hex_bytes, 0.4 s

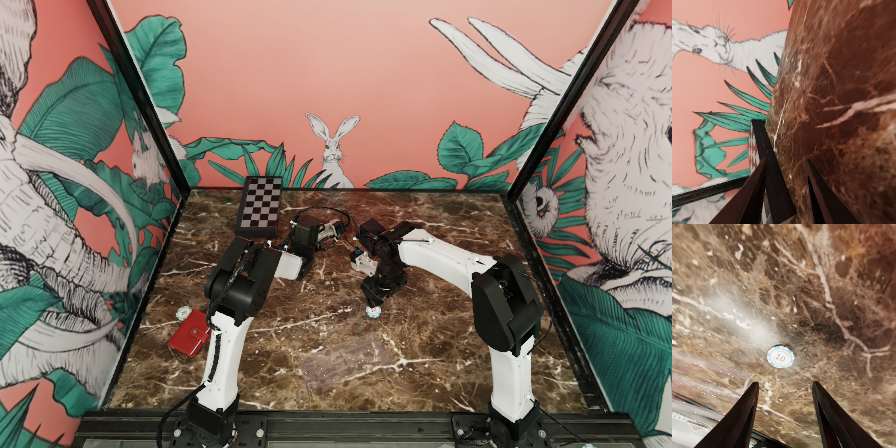R 125 814 421, -7 100 -6, 76 9 64, 56. L -74 831 675, -1 43 90, 30 87 -40, 39. Camera 878, 1 77 64, 100 -2 0

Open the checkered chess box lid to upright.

7FE8068018017FE7F769580580280380080080097E
